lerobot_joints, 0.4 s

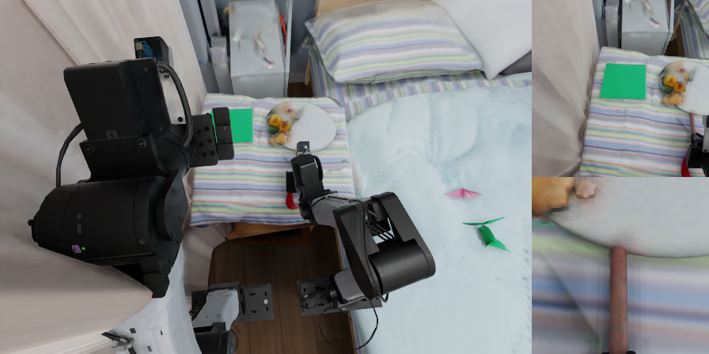R joints 13 95 28 20 11 12, 358 -88 240, 70 -3 -71, -5 -100 -1, 11. L joints 0 75 121 -86 1 0, 268 139 667, 76 0 -65, 0 -100 0, 95. Camera 28 37 1008, 38 -2 -92, -10 -100 -2
{"right_j1.pos": 13.2, "right_j2.pos": 95.1, "right_j3.pos": 28.2, "right_j4.pos": 20.4, "right_j5.pos": 10.8, "right_j6.pos": 11.8, "right_grip.pos": 11, "left_j1.pos": 0.4, "left_j2.pos": 75.4, "left_j3.pos": 120.7, "left_j4.pos": -85.8, "left_j5.pos": 0.5, "left_j6.pos": 0.0, "left_grip.pos": 100}

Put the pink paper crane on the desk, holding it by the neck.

{"right_j1.pos": 13.2, "right_j2.pos": 95.3, "right_j3.pos": 28.5, "right_j4.pos": 20.0, "right_j5.pos": 10.5, "right_j6.pos": 11.4, "right_grip.pos": 36, "left_j1.pos": 0.4, "left_j2.pos": 75.4, "left_j3.pos": 120.7, "left_j4.pos": -85.8, "left_j5.pos": 0.5, "left_j6.pos": 0.0, "left_grip.pos": 100}
